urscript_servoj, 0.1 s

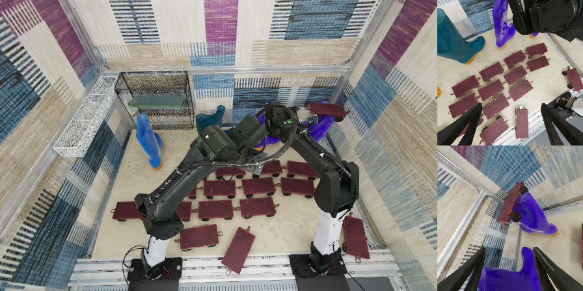R joints 20 112 104 -35 69 91, 496 -293 298, 57 -79 -25, -63 -22 -74, 75. L joints -59 113 149 -91 -15 -25, 259 -33 354, 48 -34 -81, -50 -86 6, 92. Camera -114 57 879, 63 0 -78, -2 -100 -2
servoj([0.3448, 1.9463, 1.8221, -0.6164, 1.1970, 1.5946]) # right
rq_move(49) # right
servoj([-1.0319, 1.9807, 2.5962, -1.5919, -0.2548, -0.4398]) # left
rq_move(2) # left

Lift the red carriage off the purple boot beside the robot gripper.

servoj([0.3384, 1.9653, 1.8466, -0.6635, 1.2670, 1.6447]) # right
rq_move(52) # right
servoj([-1.0326, 1.9970, 2.6212, -1.6066, -0.2557, -0.4419]) # left
rq_move(1) # left
